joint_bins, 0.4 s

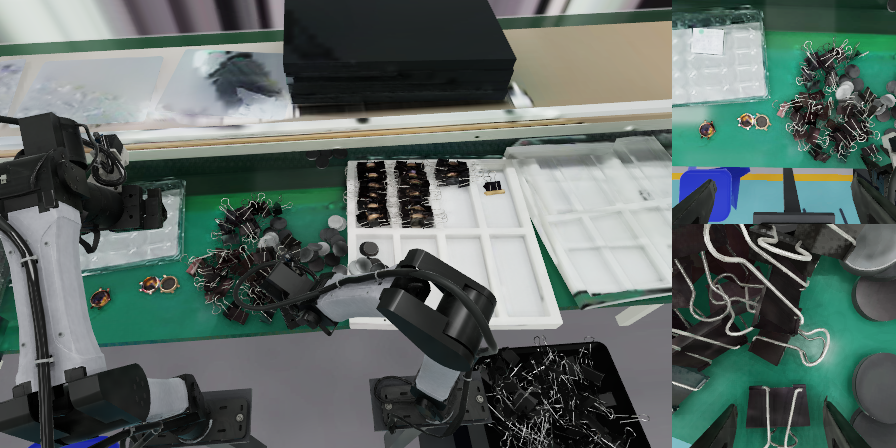R joints 55 94 42 -15 15 30, 223 19 21, 43 17 -89, 38 -92 1, 56. L joints 13 77 99 -85 7 11, 273 274 319, 46 -2 -89, 1 -100 3, 92. Camera -143 -45 877, 56 -3 -83, -7 -100 -2

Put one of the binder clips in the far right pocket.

128 128 128 128 128 128 121 128 128 128 128 128 128 255
